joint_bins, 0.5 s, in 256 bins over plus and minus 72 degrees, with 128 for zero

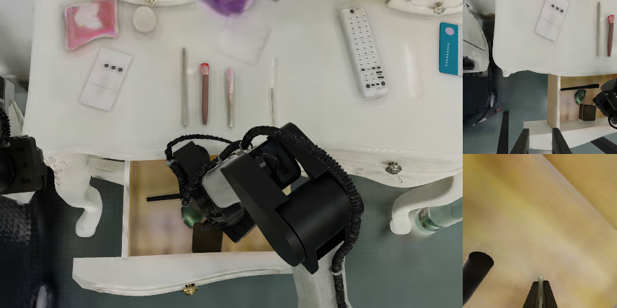R joints 35 120 45 -21 17 85, 229 -126 -98, 8 -29 -95, -76 -64 13, 4. L joints -1 59 52 -54 13 -8, 249 190 176, 47 -22 -85, 1 -97 26, 20. Camera -4 4 895, 34 -12 -93, -3 -99 11

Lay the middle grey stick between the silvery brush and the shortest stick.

112 119 125 130 130 111 0 128 128 128 128 128 128 54
